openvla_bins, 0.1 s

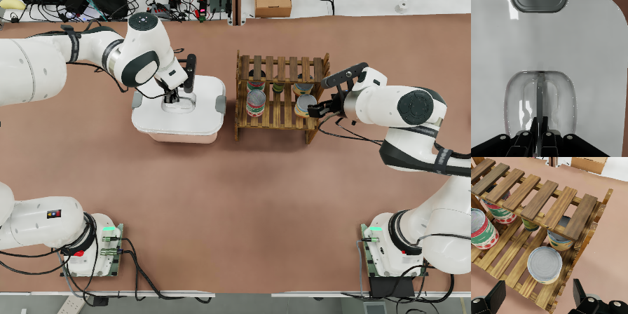R 268 -170 881, -24 -21 95, 89 -43 14, 82. L -212 -209 1002, 2 33 94, -7 94 -33, 8. Camera 1063, -1 -33 -94

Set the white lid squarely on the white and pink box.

128 128 128 128 128 128 234 128 128 128 127 129 128 119
